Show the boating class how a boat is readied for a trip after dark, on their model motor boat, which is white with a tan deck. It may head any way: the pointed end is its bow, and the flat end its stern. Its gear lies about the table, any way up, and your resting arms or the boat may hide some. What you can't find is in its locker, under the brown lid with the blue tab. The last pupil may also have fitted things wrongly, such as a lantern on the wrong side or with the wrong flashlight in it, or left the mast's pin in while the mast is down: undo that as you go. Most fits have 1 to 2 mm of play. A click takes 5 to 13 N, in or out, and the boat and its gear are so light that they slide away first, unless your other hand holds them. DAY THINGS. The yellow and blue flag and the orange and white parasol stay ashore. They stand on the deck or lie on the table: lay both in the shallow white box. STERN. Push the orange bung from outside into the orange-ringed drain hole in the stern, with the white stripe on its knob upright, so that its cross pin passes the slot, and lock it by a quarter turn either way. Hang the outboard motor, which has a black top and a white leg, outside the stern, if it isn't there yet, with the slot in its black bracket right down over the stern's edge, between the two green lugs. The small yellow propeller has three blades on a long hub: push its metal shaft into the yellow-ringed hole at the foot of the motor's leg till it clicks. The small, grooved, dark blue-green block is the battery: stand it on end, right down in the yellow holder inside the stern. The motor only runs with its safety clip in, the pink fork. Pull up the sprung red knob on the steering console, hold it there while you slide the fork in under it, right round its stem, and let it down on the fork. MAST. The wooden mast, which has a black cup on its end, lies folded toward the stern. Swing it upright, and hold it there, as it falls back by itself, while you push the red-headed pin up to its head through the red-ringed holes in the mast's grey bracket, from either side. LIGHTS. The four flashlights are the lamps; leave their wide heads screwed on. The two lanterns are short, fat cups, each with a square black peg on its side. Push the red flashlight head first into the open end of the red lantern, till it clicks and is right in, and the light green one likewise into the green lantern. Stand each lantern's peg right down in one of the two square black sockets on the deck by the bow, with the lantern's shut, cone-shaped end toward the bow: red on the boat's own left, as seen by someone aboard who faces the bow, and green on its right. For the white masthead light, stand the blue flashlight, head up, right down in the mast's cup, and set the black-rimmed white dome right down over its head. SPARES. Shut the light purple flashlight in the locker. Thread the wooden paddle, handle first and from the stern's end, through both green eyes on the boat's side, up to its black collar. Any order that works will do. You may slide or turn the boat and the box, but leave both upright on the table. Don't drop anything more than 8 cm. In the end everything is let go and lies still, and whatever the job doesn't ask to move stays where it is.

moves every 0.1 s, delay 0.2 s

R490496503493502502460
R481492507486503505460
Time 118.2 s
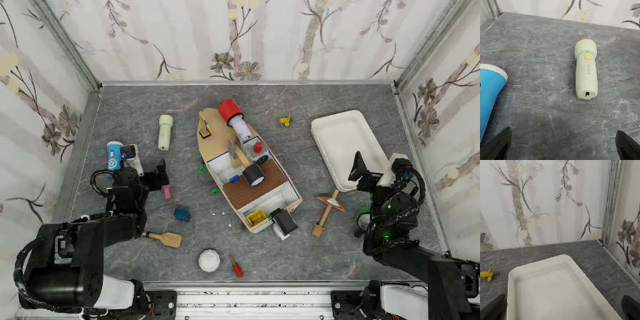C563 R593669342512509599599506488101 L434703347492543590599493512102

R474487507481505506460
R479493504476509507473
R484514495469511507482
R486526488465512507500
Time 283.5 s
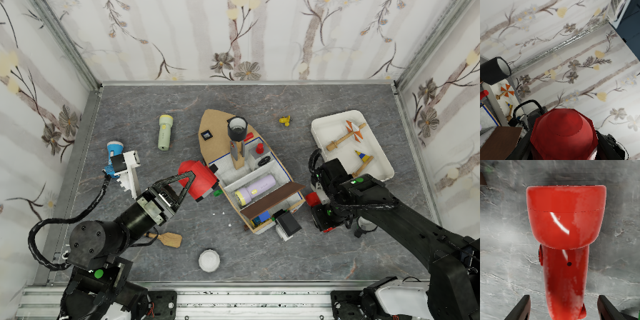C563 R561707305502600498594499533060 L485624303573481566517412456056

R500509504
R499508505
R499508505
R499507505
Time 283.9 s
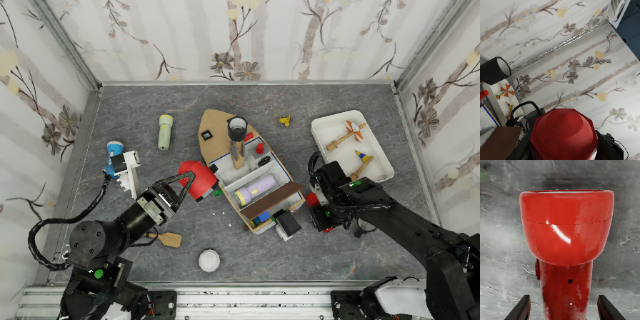C563 R560710305501600500594499533060 L485624303573481566517412456056

R500505504
R500502504
R500500503
R500499502
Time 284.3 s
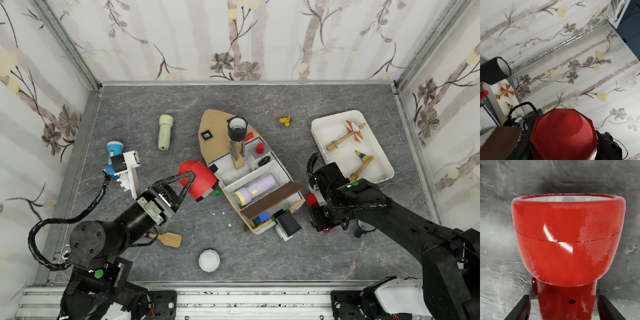C563 R560712306501600500594499533060 L485624303573481566517412456056

hold
hold
R501500501500500500460
R500500501500500500460
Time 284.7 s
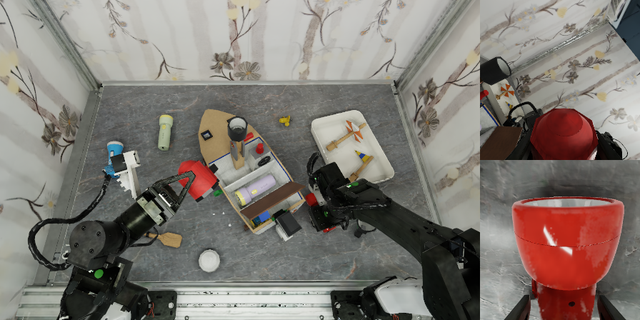C563 R560712306501600501594499533060 L485624303573481566517412456056

R500500501500500500460
R500500501500500500462
R500499501500500500462
R500499501500500500462
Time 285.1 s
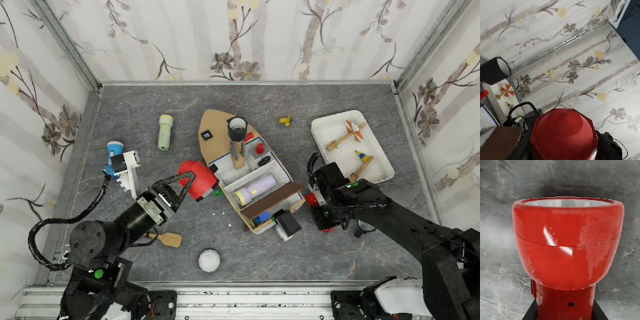C563 R560712306501600501594499534038 L485624303573481566517412456056

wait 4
R501488499 L512510502497506501490
R502477498 L523520504495512502490
R501472497 L526524504495513502490
R504467487501499505490 L530526502495517501490
R509466476500498508490 L531521498497519500490
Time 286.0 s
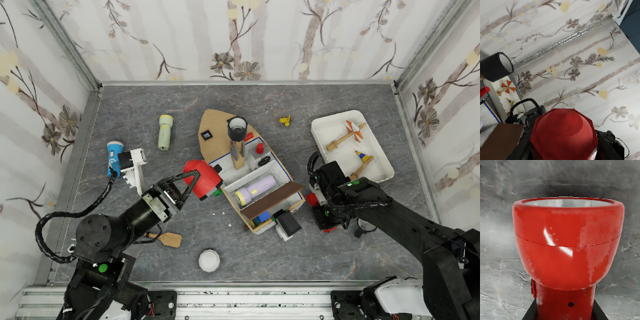C563 R561710306502600500594499533038 L488628305576485563517411459056

R510471472499498508490 L528512497499517499490
R508476462496496510490 L528512496499518499490
R505481455494494513490 L527512494500518499490
R505481450494494515490 L528511495501518498490
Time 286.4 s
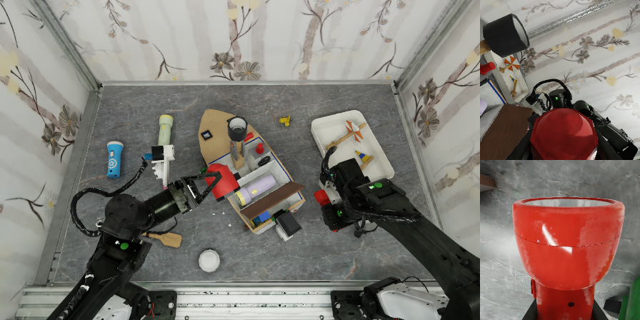C563 R564700304496600504594502533038 L497639307586494551514407466056

R501477450494493517490 L520504494501513498490
R496476449494492519490 L511495493503509497490
R493479452493492519490 L504485492506505497490
R487477452493491521490 L502486494505503497490
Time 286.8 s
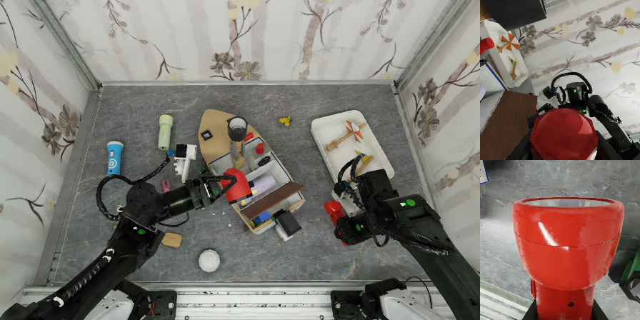C563 R567692292483599503593515535038 L504646307592498539511405469056

R482475452493490523490 L502490495503502498490
R481478460494491521490 L501490496503502498490
R474473464496491523490 L501491496503502498490
R468469466497491526490 L501493498
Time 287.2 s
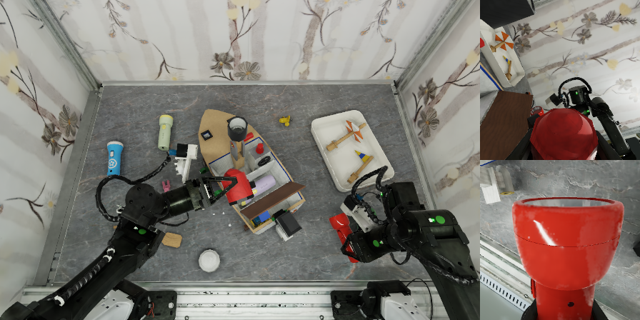C563 R566686281468595497588531537038 L504645306593496537509406467056

R460465470498491528490 L500494499
R455463472498491530490 L500497500
R462470479498493524490 L500498500
R459471483497495524490
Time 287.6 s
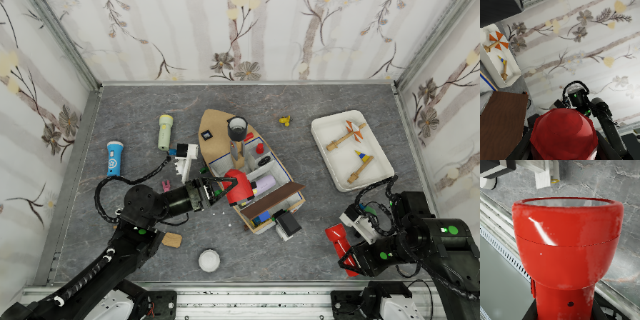C563 R559679273450586492577548542038 L504643305593494536507407465056

R456470487495497524490
R457471490495498523490
R454472497495500523490
R451473501495501523490
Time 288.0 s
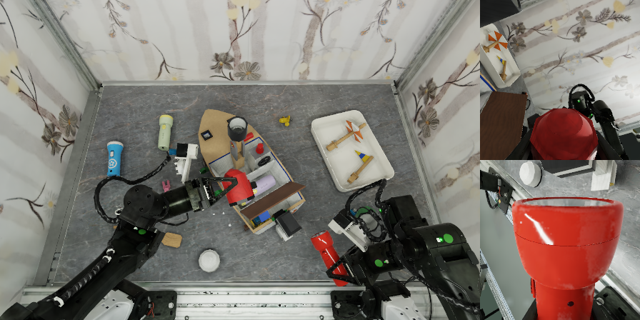C563 R549672267437576485563562547038 L504643305593493535507407464056

R449475502495500523490
R448475506495501523490
R447474510495501523490
R446472512496500523490
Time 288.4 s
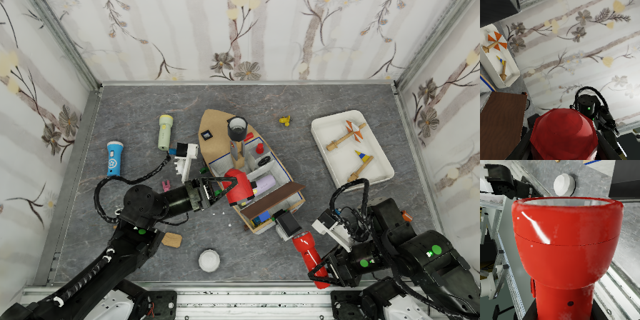C563 R537667266426565481551572547038 L504643305593493535507407464056

R445472514497499522490
R448473515498498521490
R453474514500498520490
R462474511501498519490
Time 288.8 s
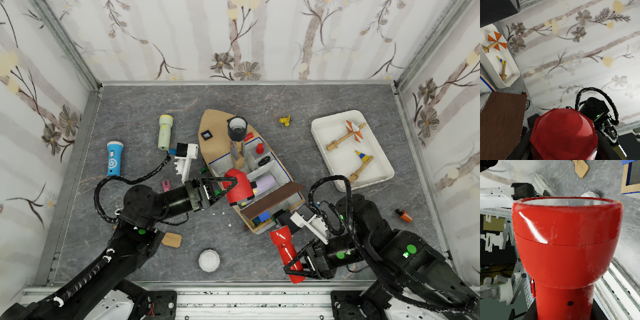C563 R523664269418553478541581542038 L504643305593493535507407464056

R469474508502498517490
R475474508503497515490
R479477506503496512490
R483478504503496511490
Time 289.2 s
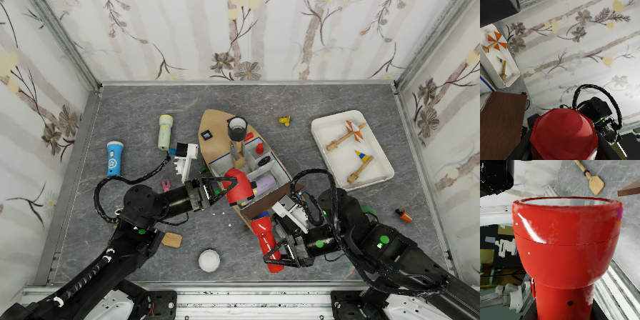C563 R513662274414545478534585539038 L504643305593493535507407464056

R485476502504496511490
R485473502504496511490
R485472501504495511490
R485473502504495511490
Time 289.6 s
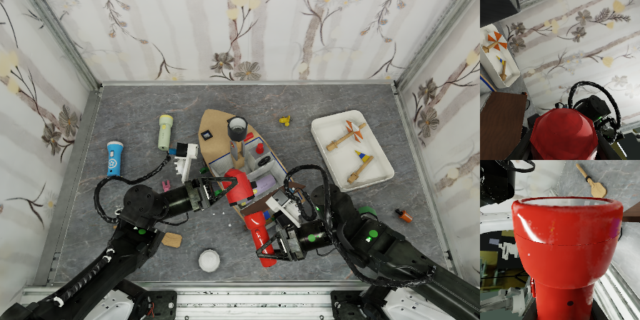C563 R510662277413543477533587538038 L504643305593493535507407464056

R486473500505495511490
R489475498505496510490
R491475497505496510490
R493476497504496509490
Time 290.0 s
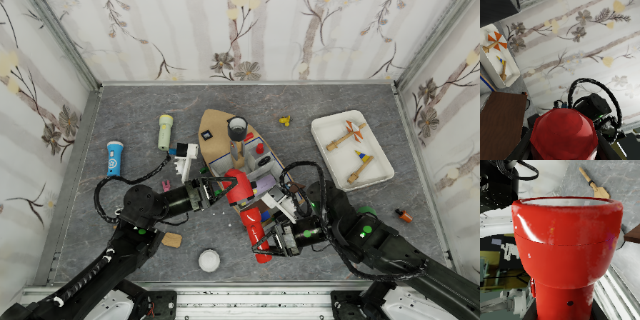C563 R507662279412541477531587538038 L504643305593493535507407464056

R493476497504496509490
R494477496504496508490
R494477496504496508490
R494480496504496508490
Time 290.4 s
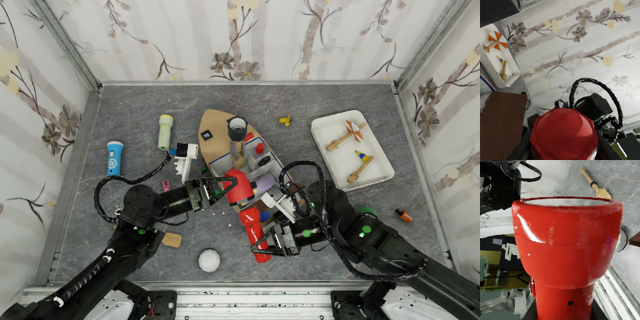C563 R507661279411540477530587538038 L504643305593493535507407464056

R496486497503497506490
R499491498502499504490
R500495499
R501498499
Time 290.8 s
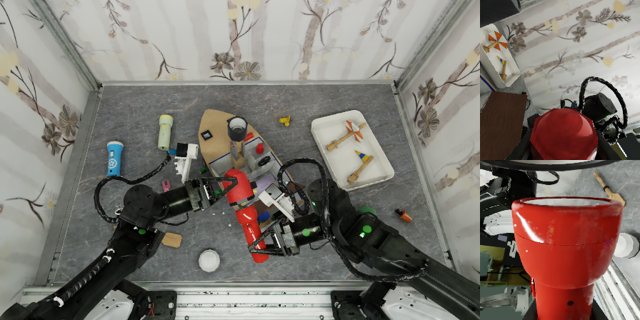C563 R505656278410536475523588541038 L504643305593493535507407464056

hold
R501503500
R501504500
R501504500
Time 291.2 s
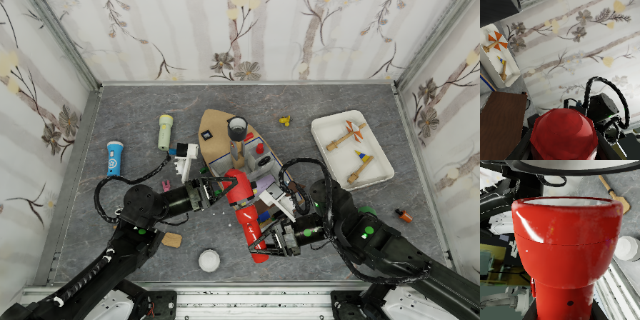C563 R505654278409534475521588543038 L504643305593493535507407464056

R501504500
R501504500
R501504500
R501504500
R501504500
R500504503500499498490
R499504506
R498504508
R498502506
R499498505
R499495504
R499495503
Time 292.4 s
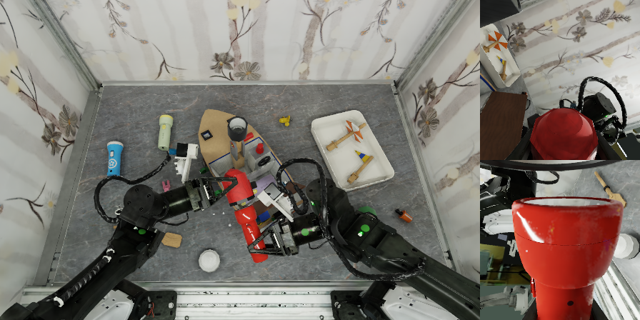C563 R505657278410536475523588542038 L504643305593493535507407464056

R499495503
R499495503
R499496503
R499498501
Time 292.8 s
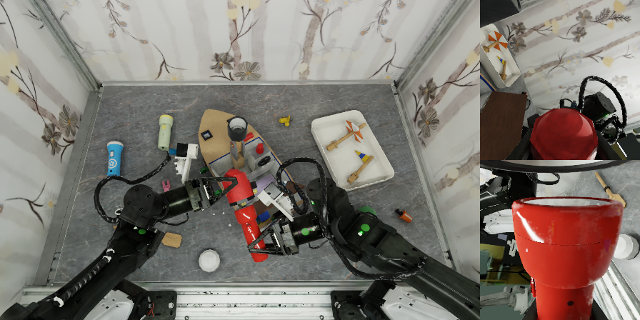C563 R505656278410536474523588543038 L504643305593493535507407464056

hold
hold
hold
hold
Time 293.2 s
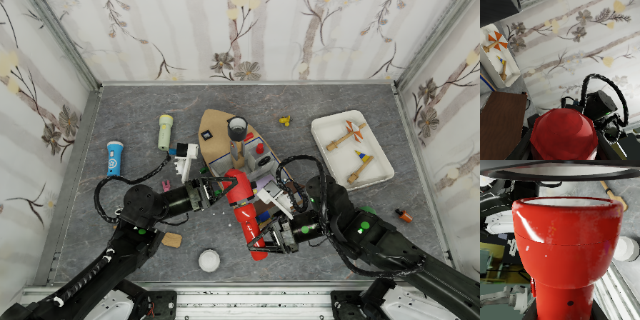C563 R505656279410535474522587543038 L504643305593493535507407464056

hold
R500499500
R501498501
R500498502
R499497504
R498498505
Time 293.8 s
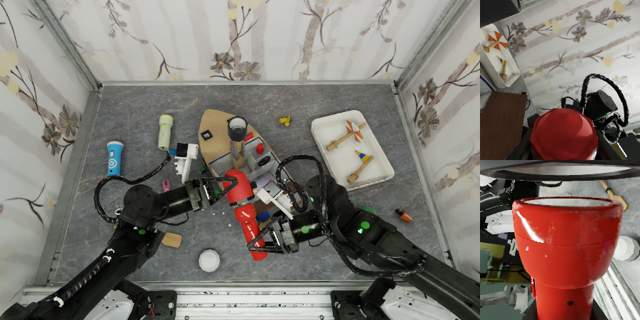C563 R505655279410535474522588543038 L504643305593493535507407464056

R498498506
R498498506
R498498507501501500490
R499499505
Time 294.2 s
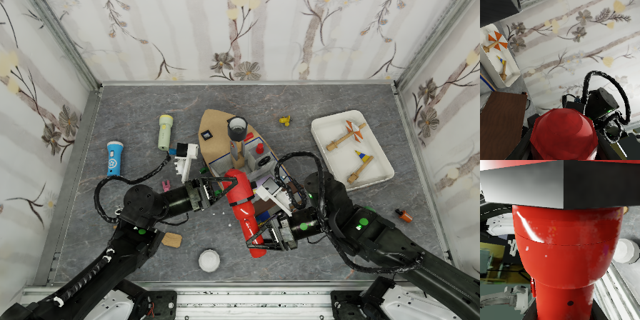C563 R504654280410535474522588543038 L504643305593493535507407464056

R500500503
hold
hold
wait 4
R497499507
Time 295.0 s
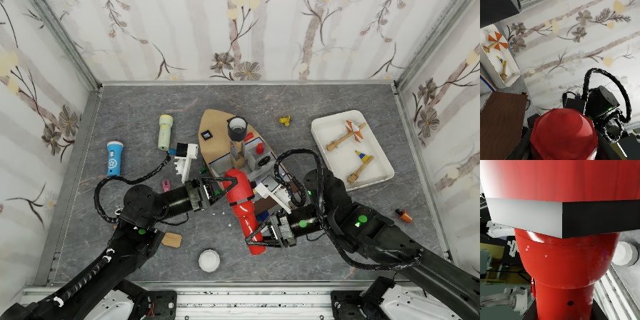C563 R503654282410536474522587543038 L504643305593493536507407464056

R495499514501500501490
R493496518
R493495519 L501500498
R492493519 L504500494500504500490
R492492519503502501490 L506500491500505501490
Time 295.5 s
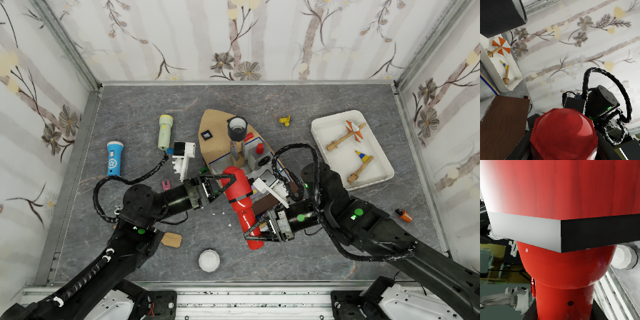C563 R502654285410535473521588543038 L503643307592493540508407465056

R492492519504502501490 L507500488500507501490
R493493516505502502490 L508501486499508501490
R492493516506503502490 L509502484499510501490
R492493517506503502490 L511502483499510501490
